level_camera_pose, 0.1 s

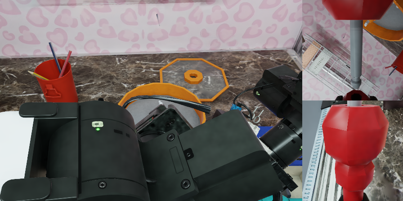R 123 397 203, -72 59 -35, -11 40 91, 15. L 10 288 246, 6 44 89, -76 60 -25, 26. Camera 543, 0 70 71, 100 0 0
R531599301428559465489540591015 L502572311506544589424560475026

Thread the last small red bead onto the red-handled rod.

R531599301427559465489540591000 L504573310506544589424560475015
